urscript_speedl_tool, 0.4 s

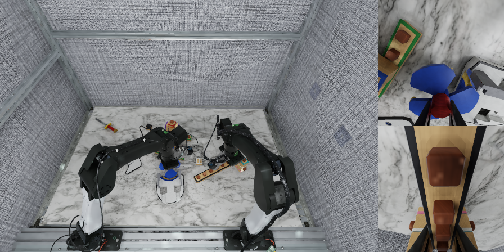R 202 776 435, 18 98 8, -47 1 88, 31. L -84 800 425, 2 100 8, 37 6 -93, 24. Camera 869, 0 77 64, 100 -1 0

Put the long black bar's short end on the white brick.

speedl(in_tool([0.001, -0.001, 0.001, 0.00, 0.00, 0.00]), a=5) # right
rq_move(255) # right
speedl(in_tool([-0.001, 0.001, 0.001, -0.01, 0.01, 0.00]), a=5) # left
rq_move(255) # left
